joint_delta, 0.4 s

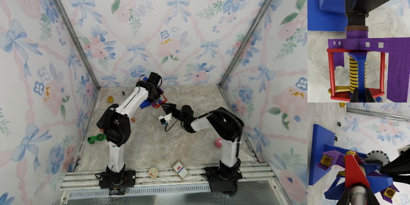R joints 34 116 48 65 -13 -99, 410 19 149, 68 73 -5, -7 13 99, 21. L joints -28 114 107 -52 1 -62, 444 64 200, 46 -27 -85, 43 -77 48, 8. Camera -123 113 859, 62 -3 -78, -5 -100 1

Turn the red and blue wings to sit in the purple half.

R505497502488490498479 L480561564587496464495
